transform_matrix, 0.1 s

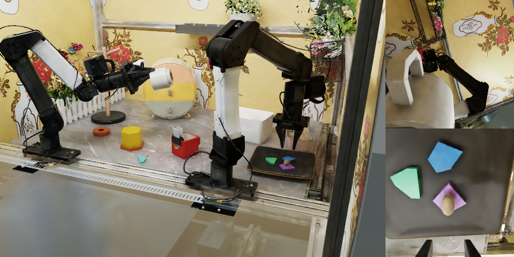R 187 -463 96, -1 1 -100, -5 -100 -1, 33. L 182 1 289, 25 -93 25, -30 17 94, 9. Camera -887 -568 528, 87 34 -34, 37 -93 0
right matrix: 0.999 -0.046 -0.008 0.187 -0.046 -0.999 0.011 -0.463 -0.008 -0.010 -1.000 0.096; gripper: 0.033
left matrix: 0.919 -0.300 0.255 0.182 0.314 0.169 -0.934 0.001 0.237 0.939 0.249 0.289; gripper: 0.009

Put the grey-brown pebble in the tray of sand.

right matrix: 0.999 -0.047 -0.009 0.189 -0.047 -0.999 0.006 -0.463 -0.009 -0.006 -1.000 0.094
left matrix: 0.919 -0.301 0.256 0.183 0.316 0.170 -0.934 0.001 0.237 0.938 0.251 0.290; gripper: 0.000
